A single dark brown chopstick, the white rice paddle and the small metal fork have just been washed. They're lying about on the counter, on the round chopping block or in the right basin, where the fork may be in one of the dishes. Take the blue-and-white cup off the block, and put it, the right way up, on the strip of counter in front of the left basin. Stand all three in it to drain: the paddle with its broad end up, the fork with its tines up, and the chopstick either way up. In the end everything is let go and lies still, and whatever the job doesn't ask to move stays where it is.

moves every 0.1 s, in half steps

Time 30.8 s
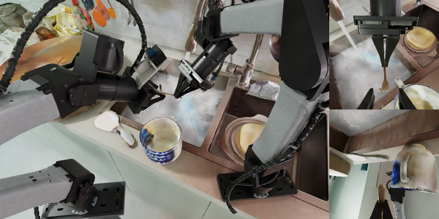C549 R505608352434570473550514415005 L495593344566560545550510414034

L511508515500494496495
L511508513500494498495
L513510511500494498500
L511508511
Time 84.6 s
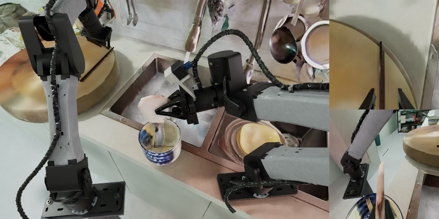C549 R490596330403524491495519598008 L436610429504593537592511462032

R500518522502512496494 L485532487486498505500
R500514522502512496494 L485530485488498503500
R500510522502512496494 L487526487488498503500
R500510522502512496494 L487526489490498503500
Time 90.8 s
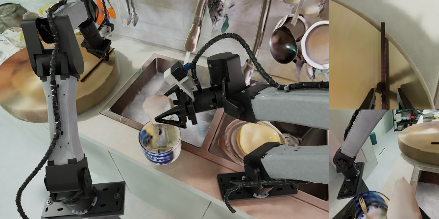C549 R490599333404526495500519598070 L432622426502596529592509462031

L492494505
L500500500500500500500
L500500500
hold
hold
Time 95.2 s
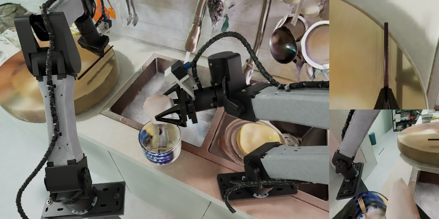C549 R492598334403526497502518598070 L432617422503596528592509462006

R550480496 L517446459516502495495
R553480486 L523430454526504492495
R546492477496490498500 L525430464527504492495
R540498471492492497500 L530432468529506490495
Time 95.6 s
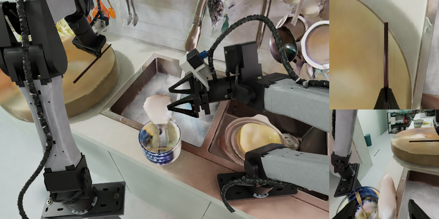C549 R500593338403525502505514599070 L434608411504594535592510462006

R538502469488496495500 L534438469531506490495
R538496471487498493500 L541446457527506488495
R526498474490498495500 L536454475523506488495
R526500476487502493500 L541450479525506488495
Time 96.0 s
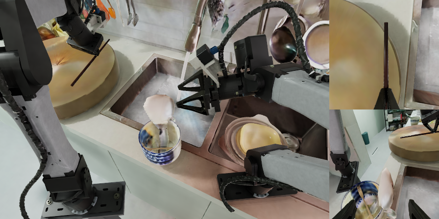C549 R505591338404529504509515598070 L436600403507589545591512461006

R528502476483508489500 L548454472525506488495
R535496483483514485500 L559456454525506486495
R527500484485512487500 L552456470523506486495
R525508486483514483500 L554450476525504486495
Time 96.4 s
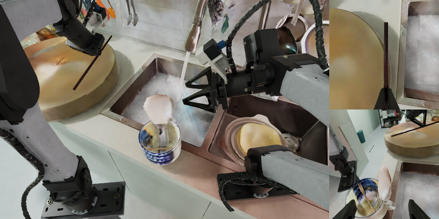C549 R509588338406532510516517597070 L441595395511585552591513460006

R525514486481518481500 L556456474525504486495
R529508492480522479500 L565460457523506484495
R523508490483518483500 L554462468519504487495
R526510492481520481500 L554456472521504486495
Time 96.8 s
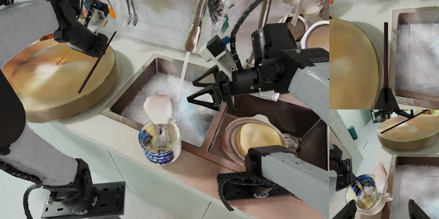C549 R513587338410541518527518594070 L449588387515578561590514460006

R527510492479524481500 L558460468521504486495
R532508496478528479500 L565464455523504486495
R526510494481522483500 L550466468519502487495
R526512494479522481500 L546460471521500488495
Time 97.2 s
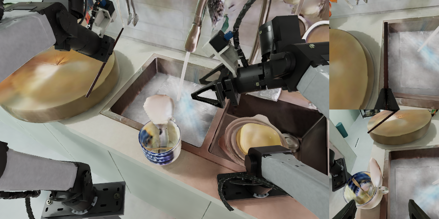C549 R516585339416547526538519591070 L457584379521571567589514457006

R528512494479524481500 L546462471521500488495
R532510496478528479500 L557462456521502488495
R526510492481522483500 L544464469519500489495
R528510494481524483500 L540462471519498489495
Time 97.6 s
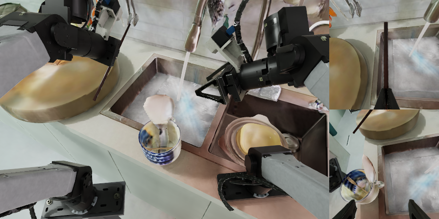C549 R520584340424556533551520584070 L465577370526563573589515456006

R530512494479526481500 L542464469519496489495
R532508494480528479500 L553462456521498488495
R526510492483522483500 L540466469519496489495
R526510492483522481500 L536464471519494489495
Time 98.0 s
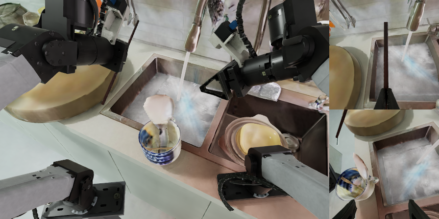C549 R524583342433563539562519576070 L472573362531555578588515454006

R529510492481524481500 L540466469519494489495
R534506494480528479500 L551464458521496488495
R528512494483524483500 L536466471519494489495
R530514494481524481500 L530466474521490486495
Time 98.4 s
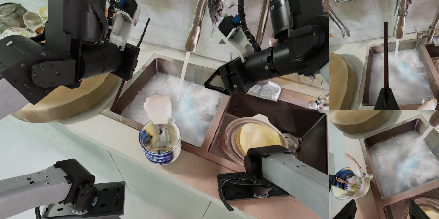C549 R527582342442569543571517568070 L480569354536547580586517451006

R534514496480528477500 L536470469521488486495
R536508497480530477500 L547472460521492486495
R540506497480532475500 L549470458523492484495
R546508497478536474500 L543472461525486484495
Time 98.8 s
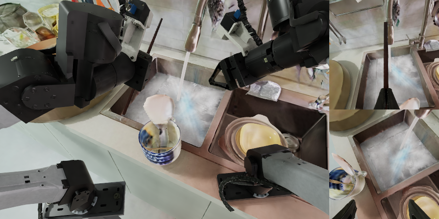C549 R532580344455577546581514556070 L489566345540537584585519451005

R544508497480534473500 L540476465523486484495
R544510495480532475500 L542484465525486482495
R546512493482530475500 L544490467525484480495
R542510493484528477500 L544498469523486482495
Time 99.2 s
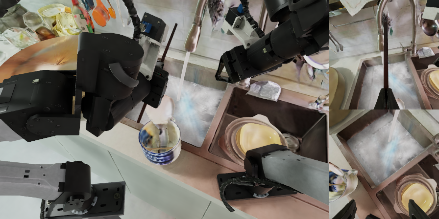C549 R537579345470583547590508543070 L498566336543526586585521452005

R535508491484524479500 L550502464523488482495
R533508492487522481500 L549504462522488478495
R529508490489518485500 L544502465521490478495
R525510488489514487500 L530522478517490481495
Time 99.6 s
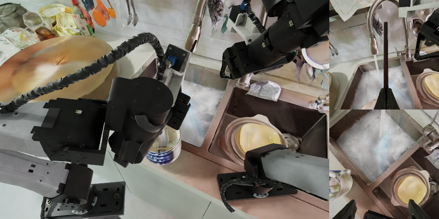C549 R540579346478586546594505535070 L506570330544517588586522453005

R521508488491510489500 L517538489513490483495
R515510489491506491500 L508556493507492485495
R511510489493504492500 L508562495505496488495
R509510489493502492500 L506564498503498486495
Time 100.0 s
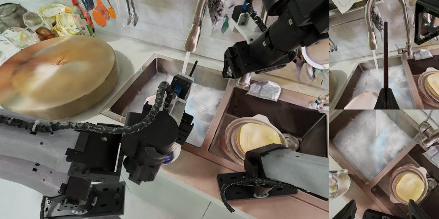C549 R541579346482587545595503531070 L507581329541512590587524457005

R507510489493502492500 L506560498501498486495
R507510489494500494500 L508540497501498486495
R507508489494500494500 L508528497501498486495
R507508491494500494500 L506524496501500486495
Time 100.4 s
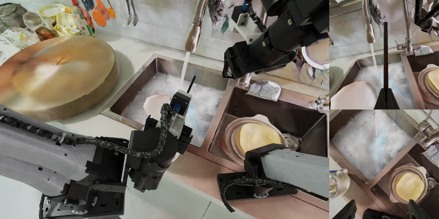C549 R541579345483588545595503531070 L508592329541511591588522458005

R505508490496500494500 L504526496501500490495
R505510492496500494500 L504520496501500492495
R507510491496500494500 L504514496499500492495
R507510489496500494500 L504512496500500494495
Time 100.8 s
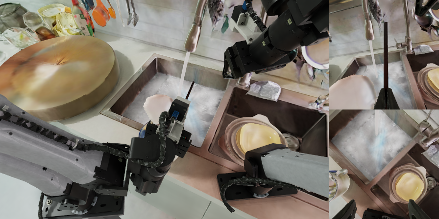C549 R541579345483588545595503531070 L508596329541510591588521458005

R507510489496500494500 L504516496
R507510489496500494500 L504520496
R507510489496500494500 L502518496
R507510489496500494500 L502514496
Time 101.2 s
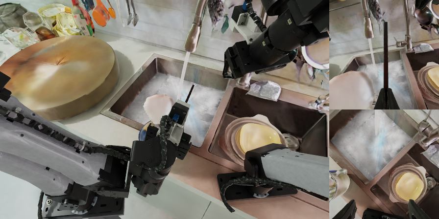C549 R542579345484588545595502531070 L508599329541510591588521458005

R505510492496500496500 L502512496
R504508494 L504510496
R504508494 L502506496
R502508496 L502504496
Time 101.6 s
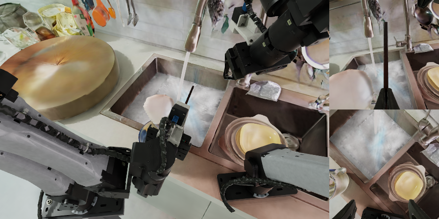C549 R542579345484588544595502531070 L508599329541510591588520458005

R502506496 L502504496
R502508498 L502504496
R502508496 L502506496
R502506496 L502506496
R502506498 L502506496
R502508498 L502506496
R502506498 L502506496
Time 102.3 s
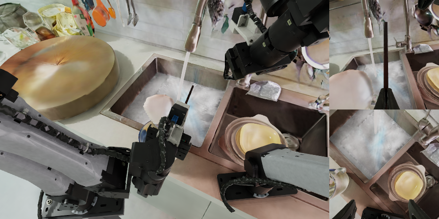C549 R542579345484588544595502531070 L508599329541510591589519458005

R502506496 L502506496
R502506496 L502506496
R502506498 L500504498
R502506498 L500504498
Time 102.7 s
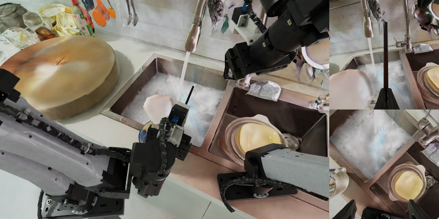C549 R542579345484588544595502531070 L508600329541510591589520458005

R502506498 L500504498
R502506498 L500504498
R502506498 L500504498
R502506498 L502504498
R502506498 L502502498
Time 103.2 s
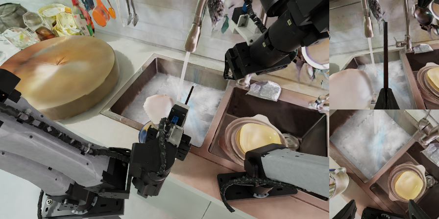C549 R542579345484588544595502531070 L508600329541510591589520458005

R502506498
R502506498
R500504498
hold
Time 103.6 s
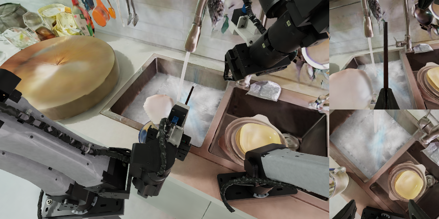C549 R542580344485589543595502531070 L508600329541510591589520458005

hold
hold
hold
hold
hold
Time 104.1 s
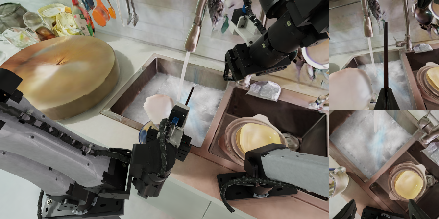C549 R542580344485589543595502531070 L508600329541510591589520458005

L500500500500500498521
L500500500500500498521
L500500500500500500516
hold
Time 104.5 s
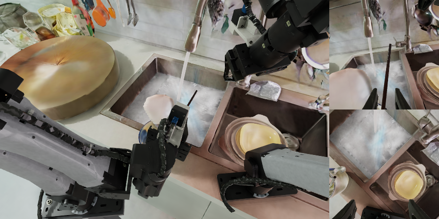C549 R542580344485589543595501531070 L508600329541509591589519458025

hold
hold
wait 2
L495488486500504500500
L488476471500508500500
